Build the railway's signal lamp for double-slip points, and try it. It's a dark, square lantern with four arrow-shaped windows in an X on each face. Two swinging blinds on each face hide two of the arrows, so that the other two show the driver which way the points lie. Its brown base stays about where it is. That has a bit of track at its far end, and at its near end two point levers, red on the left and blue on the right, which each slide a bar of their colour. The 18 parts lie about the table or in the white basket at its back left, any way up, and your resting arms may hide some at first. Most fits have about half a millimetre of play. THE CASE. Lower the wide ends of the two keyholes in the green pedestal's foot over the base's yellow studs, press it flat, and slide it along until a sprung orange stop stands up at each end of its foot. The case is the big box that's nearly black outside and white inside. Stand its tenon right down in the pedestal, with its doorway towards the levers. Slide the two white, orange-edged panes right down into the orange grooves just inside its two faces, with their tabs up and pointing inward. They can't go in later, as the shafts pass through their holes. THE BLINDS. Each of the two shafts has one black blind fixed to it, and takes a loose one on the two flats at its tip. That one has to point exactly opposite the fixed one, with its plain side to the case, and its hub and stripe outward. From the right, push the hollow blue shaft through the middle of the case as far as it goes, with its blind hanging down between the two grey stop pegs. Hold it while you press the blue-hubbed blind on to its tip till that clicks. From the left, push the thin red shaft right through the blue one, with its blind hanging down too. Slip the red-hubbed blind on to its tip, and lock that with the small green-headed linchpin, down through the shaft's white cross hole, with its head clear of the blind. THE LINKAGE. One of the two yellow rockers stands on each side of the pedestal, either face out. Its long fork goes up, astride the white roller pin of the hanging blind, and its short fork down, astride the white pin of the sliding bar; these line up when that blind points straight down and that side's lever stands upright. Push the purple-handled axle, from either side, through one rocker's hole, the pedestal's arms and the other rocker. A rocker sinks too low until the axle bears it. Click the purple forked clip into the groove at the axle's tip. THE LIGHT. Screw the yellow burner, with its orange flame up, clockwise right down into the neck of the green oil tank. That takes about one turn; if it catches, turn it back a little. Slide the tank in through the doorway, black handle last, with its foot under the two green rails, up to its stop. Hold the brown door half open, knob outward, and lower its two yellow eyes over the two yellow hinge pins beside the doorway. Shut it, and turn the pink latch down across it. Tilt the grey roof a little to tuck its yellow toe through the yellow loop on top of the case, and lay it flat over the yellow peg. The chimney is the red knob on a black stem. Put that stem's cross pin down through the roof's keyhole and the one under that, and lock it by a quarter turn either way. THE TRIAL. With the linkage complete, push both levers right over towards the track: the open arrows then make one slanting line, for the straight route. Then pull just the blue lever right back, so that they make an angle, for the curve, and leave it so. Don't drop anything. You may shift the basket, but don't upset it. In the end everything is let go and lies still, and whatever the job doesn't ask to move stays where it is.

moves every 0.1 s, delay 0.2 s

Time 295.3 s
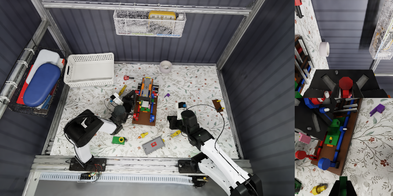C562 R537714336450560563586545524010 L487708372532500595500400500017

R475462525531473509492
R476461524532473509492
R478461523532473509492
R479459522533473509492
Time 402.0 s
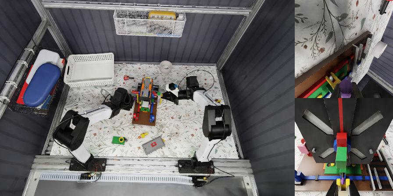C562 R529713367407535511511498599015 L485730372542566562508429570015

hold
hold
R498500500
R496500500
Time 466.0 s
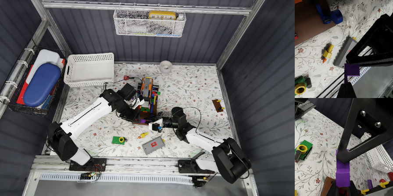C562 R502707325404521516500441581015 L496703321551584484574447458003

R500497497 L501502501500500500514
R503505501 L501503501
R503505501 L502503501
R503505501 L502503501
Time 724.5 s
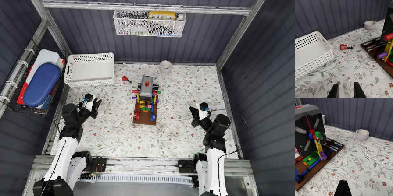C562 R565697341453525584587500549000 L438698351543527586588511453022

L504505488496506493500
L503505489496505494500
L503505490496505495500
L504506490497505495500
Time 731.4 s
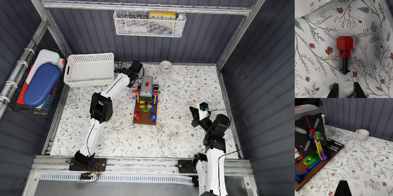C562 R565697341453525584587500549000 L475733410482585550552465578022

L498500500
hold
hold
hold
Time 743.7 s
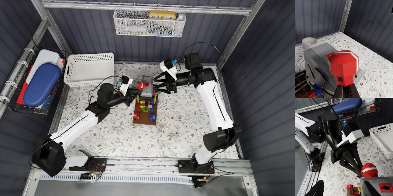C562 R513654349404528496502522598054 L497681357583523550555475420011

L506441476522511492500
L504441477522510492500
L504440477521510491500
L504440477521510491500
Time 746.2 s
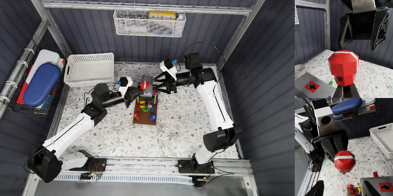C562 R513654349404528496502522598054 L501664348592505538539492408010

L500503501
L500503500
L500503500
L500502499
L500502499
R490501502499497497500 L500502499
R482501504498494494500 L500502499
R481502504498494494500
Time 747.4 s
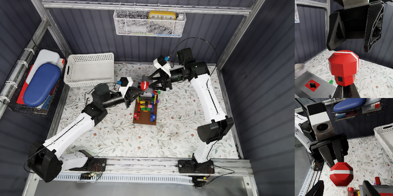C562 R506655351406530488495525597054 L501665348592506539539492408010

R493504499501501497500
R493505500501502497500
R491506500501502498500
R490506499
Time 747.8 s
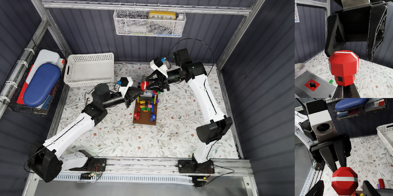C562 R503656350406531486494525597054 L501665348592506539539491408010

R491502499501502498500
R494496498503502499500
R497495498503502499500
R499495498503502499500
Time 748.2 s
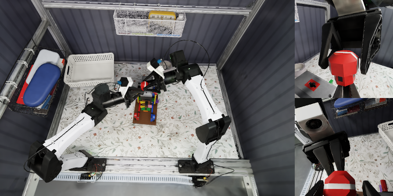C562 R501659351406532486494527596054 L501665348592506539539491408010

R501496498503502499500
R501496497503502499500
R501496497502502499500
R501495497
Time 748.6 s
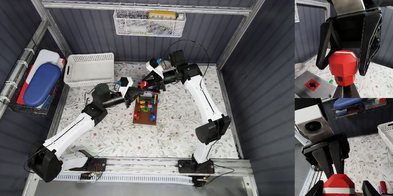C562 R500659351406532487495526596054 L501665348592506539539491408010

R501495497
R500497498
hold
hold
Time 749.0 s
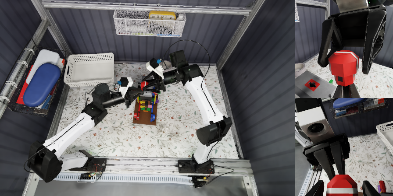C562 R501657350406533488496525597054 L501665348592506539539491408010

hold
hold
R500501501500500500481
R500501501500500500481
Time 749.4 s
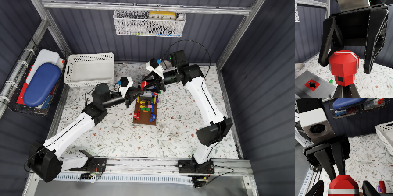C562 R501657350406533488497525597050 L501665348592506539539491408010

R500501500500500500489
hold
hold
hold
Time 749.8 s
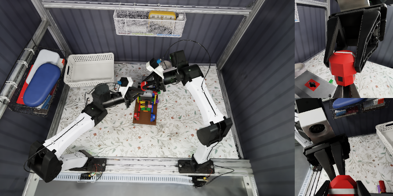C562 R501658350406533488497525597036 L501665348592506539539491408010

R500499500500500500465 L500498500
R500499500500500500465 L500498500
R500499500500500500466 L500498500
L500498500
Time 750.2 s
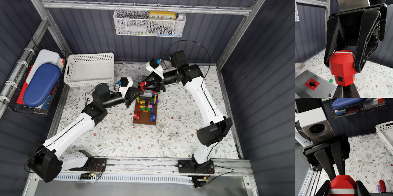C562 R501658350406533488497525597035 L501665348592506539539491408010

hold
L500498500
hold
hold
L500498500
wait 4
L500499500
L500500500
L500501500500500500514
L500501500500500500514
L500501500500500500510
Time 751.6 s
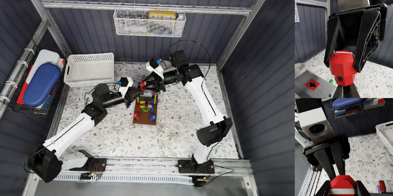C562 R500657350406533488497525597035 L501665348592506539539491408014

L500502500
L500503500
L500503500
L500503500
L500503500
L500503500
L500502500
L500502500
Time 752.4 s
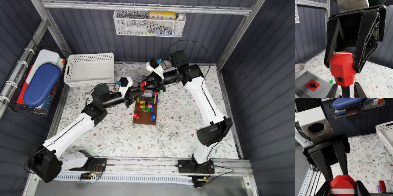C562 R501657350406533488497525597035 L500665348592505539539492408023

L500502500
L500502500
L500502500
L500502500
L500502500
L500502500
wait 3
L492501497
L484500494
L486500494
L484498494
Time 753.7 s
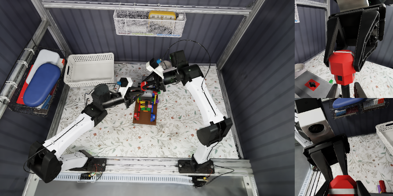C562 R501657350406533488497525597035 L499665347592505539539492408023

L486500494
L485504493
L490503495
L492503495
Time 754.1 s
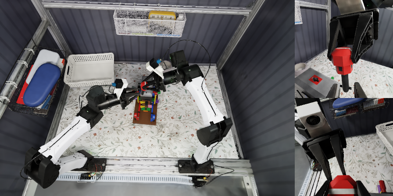C562 R501657350406533488497525597035 L494663345592504540540492409023

L493503496
L491504496
L490502496
L490502495
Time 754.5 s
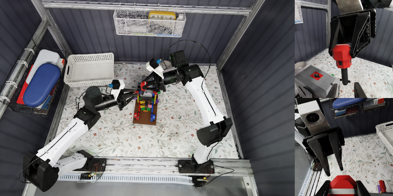C562 R501657350406533488497525597035 L492664344592505539540491409023

L492502496
L495503497
L497503499
L498504500
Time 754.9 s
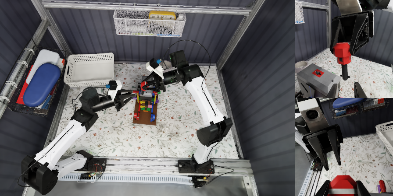C562 R501657350406533488497525597035 L490663343592504539539491408023

L498504500
L498503501
L498503501
L499502501
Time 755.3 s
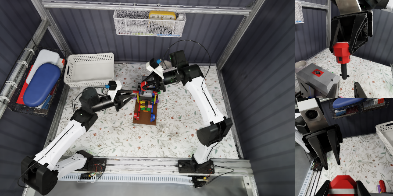C562 R501657350406533488497525597035 L490663342592505539539491408023

hold
hold
hold
hold
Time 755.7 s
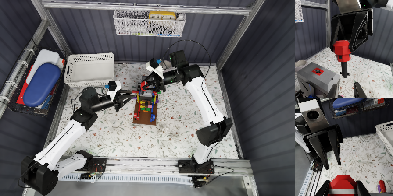C562 R501657350406533488497525597035 L489664342592505538538491408023

hold
R502503514505502496490 L489504499501499500500
R504506527510504493490 L479507496
R504508534513505490490 L468515495500494502500
R506512534514506488490 L465517493500491503500
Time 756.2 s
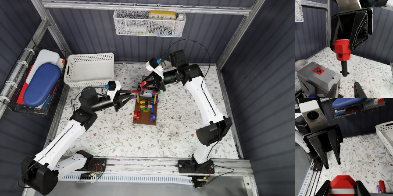C562 R500657353407534490497522597035 L486666343592506540540491409023

R507511527512505488490 L471517493500491503500
R508512524512505488490 L471521496499490504500
R508512524512505488490 L469526498498489505500
R508513524512505489490 L468527499498488505500
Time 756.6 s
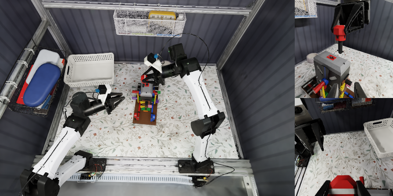C562 R500659362410543498503511599035 L475670342587508549550493413023

R507517520509504491490 L467527499498487505500
R507520515506503493490 L466527499498486505500
R506520512505502495490 L467526500498486505500
R505513509505502496490 L466527501498486505500
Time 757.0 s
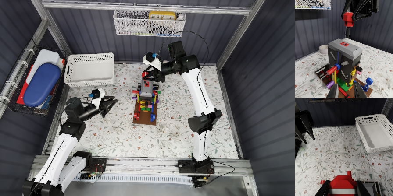C562 R502664368414551504507504600035 L462679343577513562563494423023

R504503506506501498490 L465528501498486506500
R503494504507501499490 L466527501498486505500
R503493502507501499490 L469526500498487505500
R504494502506501499490 L473522500498489505500
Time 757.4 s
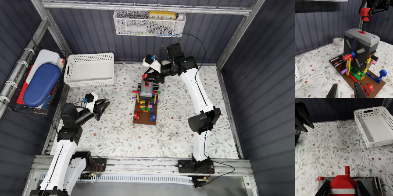C562 R502668370415552504508504600035 L452686343567517572574496432023

R504494501506501499490 L476519501498491504500
R504493499505500500490 L480516501499492504500
R503493499504500500490 L487513499499495503500
R502492498 L491511499499496502500
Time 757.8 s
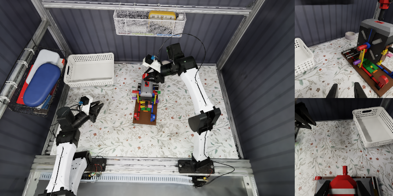C562 R503668370415553507508501600035 L443693344557521579581498442023

R501494498 L492508499500496502500
R500497499 L492508499500496502500
L491508499500496502500
L490507500500496502500
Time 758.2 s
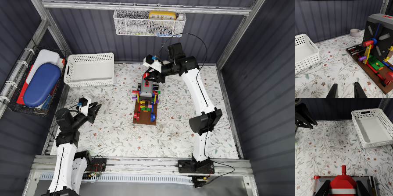C562 R503667370415553508508499600035 L441695344554523581583499444023

L491508500499496501500
L493507500499497501500
L496505500
L498504500
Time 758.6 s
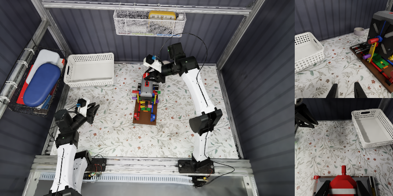C562 R503667370415553508508499600035 L438696344551523583585500447023

L499503499
L499503499
L499503499
L500503499
L500502500
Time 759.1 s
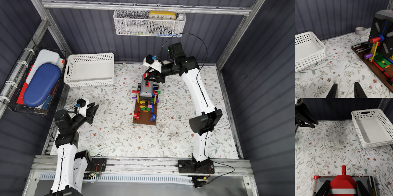C562 R503667370415553508508499600035 L437697344551524583585500448023

hold
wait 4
R501502501498498501490
R503504503498497502490
R502507503497497502490
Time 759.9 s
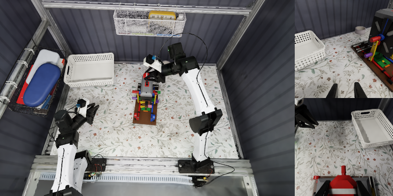C562 R503665370415552509508497600035 L437697344551524583585500448023

R501516502495497501490
R498519501494497500490
R497520500494497500490
R497520500494498500490
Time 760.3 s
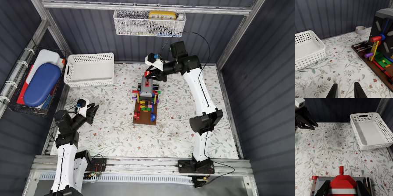C562 R504664371414551509507495600035 L437697344550524583586500448023

R498521501494498500490
R498516501496498500490
R498510500497498501490
R498509500497498501490
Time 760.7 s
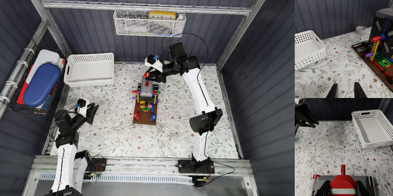C562 R504667371415552507507498600035 L437697344550524583586500448023

R498509500497498501490
R498509500497498501490
R498509500497498501490
R498509500497499501490
R499508501
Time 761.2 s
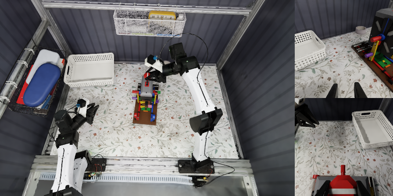C562 R504668370414551506506499600035 L437697344550524583586500448023

R500505501
hold
hold
R500502500
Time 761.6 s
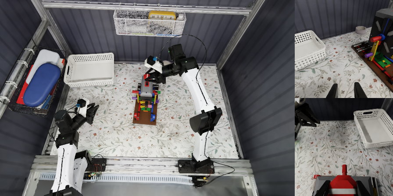C562 R504669371414551505505500600035 L437697344550524583586500448023

R500503500
R500505500
R500503500
R501504499
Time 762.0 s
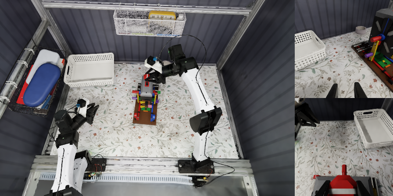C562 R504671371414551504505501600035 L437697344550524583586500448023

R501503499
R501502498
R501498498503500500490
R501495497504500501490
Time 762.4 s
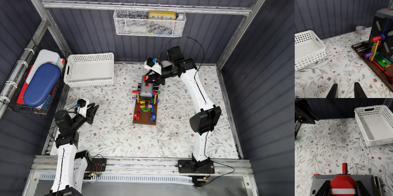C562 R503676371415552502505504600035 L437697344550524583586500448023

R501493497505500501490
R502493497505500501490
R502490497505501501490
R501490497504501501490
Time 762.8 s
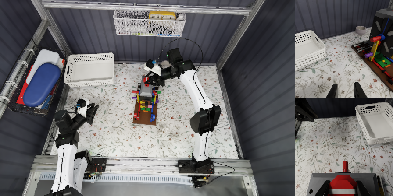C562 R503678371414551502505504600035 L437697344550524583586500448023

R501490498504501500490
R501490498504500500490
R501489498503500500490
R501490498503501500490
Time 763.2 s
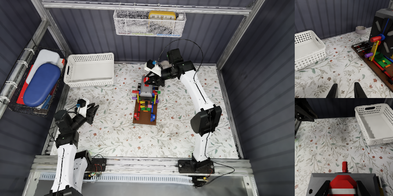C562 R503678371414551503505503600036 L437697344550524583586500448023

R501490498503501500490
R502490498503501500490
R502493499
hold
R500503502
R500504502
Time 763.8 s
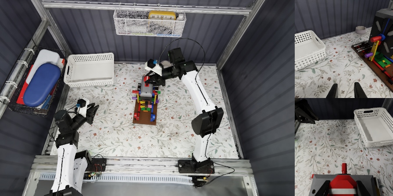C562 R504674370414550505505500600036 L437697344550524583586500448023

R500504501
R500504501
R500504501
R500503501
R500503501
R500503501
R500503501
R500503501
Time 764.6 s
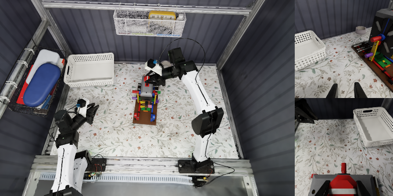C562 R504674371414551505506500600036 L437697344550524583586500448023

R500503500
R499503500
R499503500
R500503501
R499506500
R498509499
R498510499
R499511499
R499509500
R499506499
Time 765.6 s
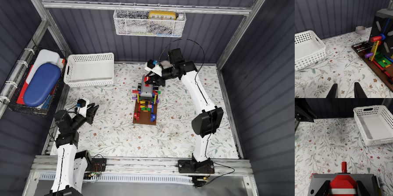C562 R504677371414551505506502600036 L437697344550524583586500448024

R500505499
R500504498
R500502498
R501503497502500499490
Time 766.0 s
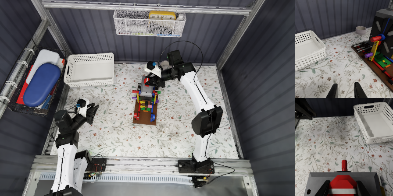C562 R504680371414551504506502600036 L437697344550524583586500448024

R501505498501500498490
R502507498500501498490
R502509498499501497490
R502509498499501497490
R502509498499501497490
R502509498499501497490
R502509498499501497490
R502509498499501497490
R502509498499501497490
R502509498499501497490
R500500500500500500490
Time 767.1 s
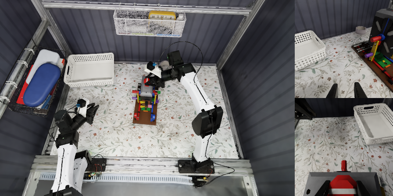C562 R504680371414551505506501600036 L437697344550524583586500448024

hold
hold
hold
R500502500500508499490
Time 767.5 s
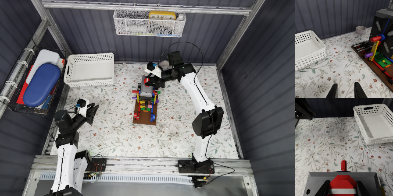C562 R504680371414551505506501600036 L437697344550524583586500448024

R501505501500516498490
R501505501500523498490
R500504505499526498490
R500504508498528499490
R500504508497528500490
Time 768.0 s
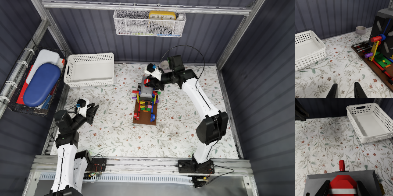C562 R504680370416551520522497598036 L437697344550524583586500448024

R501504508497529500490
R502505508496529501490
R503506507496529501490
R503506506496529501490
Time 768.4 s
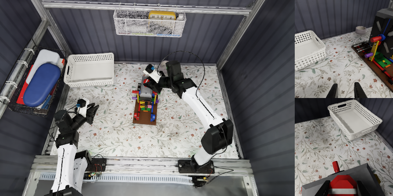C562 R504680371426551544549497587036 L437697344550524583586500448024

R503506505497528501490
R503506504497528501490
R504506504497528501490
R505506503497528500490
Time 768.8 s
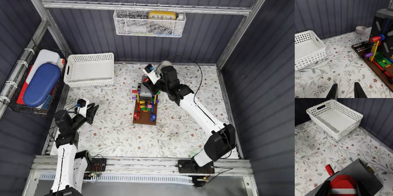C562 R503680372440551562571498571036 L437697344550524583586500448024

R506507503497528501490
R506507503498528501490
R507506502498528501490
R506506503498528501490
